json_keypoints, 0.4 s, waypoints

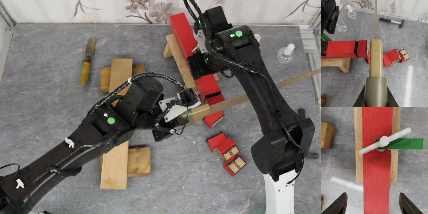R 463 -121 177, 29 13 -95, 34 -94 -2, 75. L 288 -48 223, 26 -71 -65, -95 -32 -4, 24. Camera -1 -1 958, 40 1 -92, 1 -100 -1
{"right": {"points": [428.2, -136.3, 291.1, 446.9, -76.2, 178.4, 478.9, -166.0, 176.1]}, "left": {"points": [256.8, 37.3, 300.5, 267.5, -55.2, 221.7, 309.2, -41.3, 223.3]}}

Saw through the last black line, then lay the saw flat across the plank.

{"right": {"points": [431.3, -136.9, 287.9, 452.1, -78.5, 174.6, 483.8, -168.9, 174.3]}, "left": {"points": [258.3, 35.6, 297.4, 280.2, -53.0, 218.8, 299.2, -46.7, 219.5]}}
